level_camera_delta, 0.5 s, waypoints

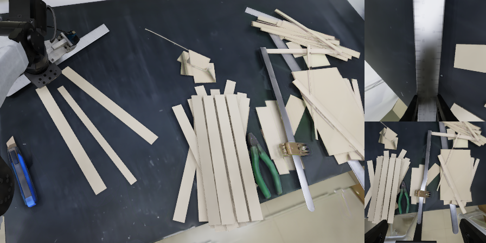R 368 295 215, -10 89 45, 98 0 22, 95. L -307 568 405, -33 87 37, 66 50 -56, 25. Camera 599, 10 89 44, 99 -11 0

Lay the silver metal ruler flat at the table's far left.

L499503508503501500512
